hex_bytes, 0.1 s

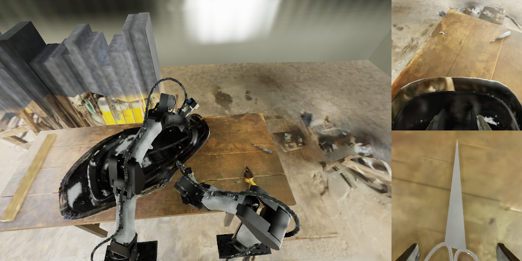R -42 862 338, -14 85 51, 96 -1 29, 75. L -27 665 603, 72 58 38, 48 -3 -88, 35. Camera 892, -2 77 63, 100 3 0

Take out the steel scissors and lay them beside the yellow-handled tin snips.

8008008008008008003697F77FC801801808803FFF
